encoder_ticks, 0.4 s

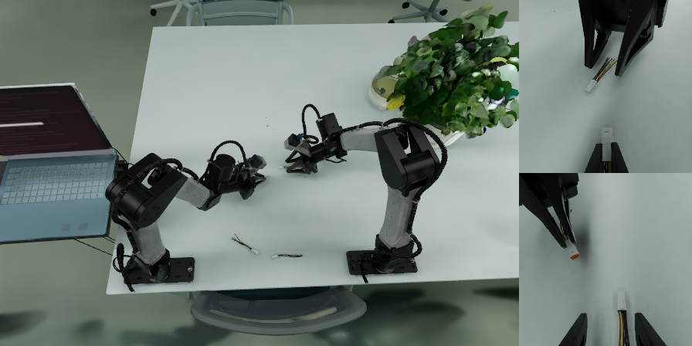R joints 18 117 65 -19 -53 -55, 331 -81 33, -7 82 -57, 98 -4 -18, 41. L joints -38 107 33 43 24 10, 282 17 38, 36 -80 -48, -90 -43 6, 8. Camera -127 43 858, 46 -2 -89, -4 -100 0
2252,3380,2783,1829,1443,1421,41,1611,3266,2421,2534,2321,2161,8

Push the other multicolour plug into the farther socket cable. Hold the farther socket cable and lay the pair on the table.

2255,3374,2770,1869,1452,1428,42,1611,3266,2421,2534,2321,2161,0
